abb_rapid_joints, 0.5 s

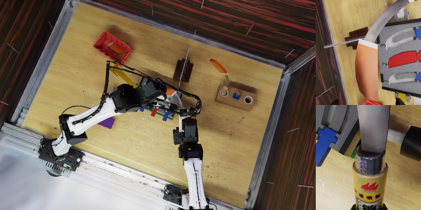R joints 21 72 47 -35 -3 -4, 280 -184 120, 44 23 -87, 44 -90 -1, 22. L joints -48 122 141 -76 -10 59, 361 -45 285, 48 -26 -84, -83 16 -53, 55. Camera 69 -144 1469, 20 7 -98, 33 -94 0
T_ROB_R: MoveAbsJ [21.0,72.0,46.9,-35.3,-3.0,-3.8], vmax, fine, tool0;
T_ROB_R: g_MoveTo 22.5;
T_ROB_L: MoveAbsJ [-48.0,122.4,140.8,-76.4,-9.8,59.3], vmax, fine, tool0;
T_ROB_L: g_MoveTo 55.0;

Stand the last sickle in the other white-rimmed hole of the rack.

T_ROB_R: MoveAbsJ [19.7,71.7,46.5,-34.6,-3.9,-4.6], vmax, fine, tool0;
T_ROB_R: g_MoveTo 0.0;
T_ROB_L: MoveAbsJ [-47.9,120.9,139.3,-75.7,-9.8,58.6], vmax, fine, tool0;
T_ROB_L: g_MoveTo 56.4;
